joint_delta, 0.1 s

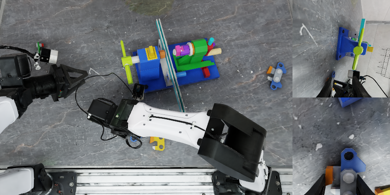R joints 68 118 80 -48 15 80, 189 36 18, 26 -6 -96, -22 -98 0, 47. L joints 3 78 33 -9 53 -42, 300 188 117, 41 -78 -47, 22 -42 88, 33. Camera 3 6 815, 32 -1 -95, -1 -100 1

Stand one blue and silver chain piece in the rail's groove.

R499489517472500499455 L467470489522461459501
